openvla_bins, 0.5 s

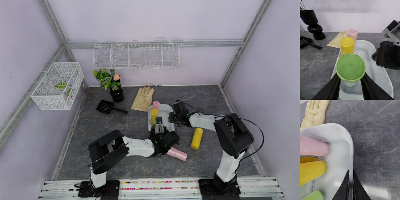R 150 119 971, -22 8 97, 97 16 20, 4. L 44 154 861, -8 -49 87, 100 -6 6, 41. Camera 872, 0 -64 -77

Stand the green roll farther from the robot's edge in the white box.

128 128 128 128 128 128 0 128 128 128 128 128 128 0
